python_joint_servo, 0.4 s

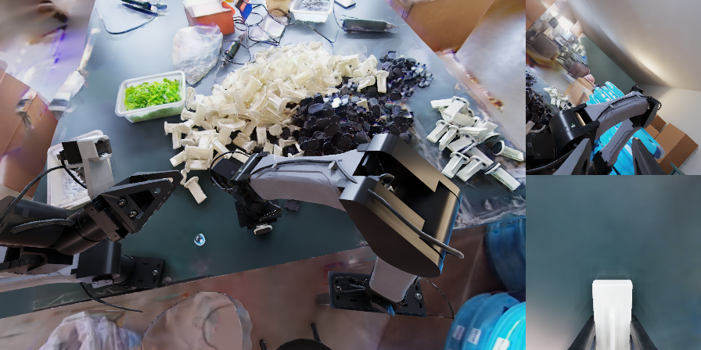R joints 61 106 67 -49 1 41, 154 -25 16, 1 1 -100, 34 -94 0, 30. L joints -72 18 17 20 -6 -43, 99 85 335, 40 -86 32, -74 -10 67, 39. Camera -44 -80 628, 48 8 -87, 8 -100 -5
right.servo_j([1.071, 1.854, 1.162, -0.854, 0.023, 0.717])
right.gripper.move(0.030)
left.servo_j([-1.259, 0.308, 0.298, 0.354, -0.111, -0.754])
left.gripper.move(0.039)

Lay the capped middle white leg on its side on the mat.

right.servo_j([1.069, 1.857, 1.163, -0.852, 0.025, 0.711])
right.gripper.move(0.045)
left.servo_j([-1.259, 0.308, 0.298, 0.354, -0.115, -0.753])
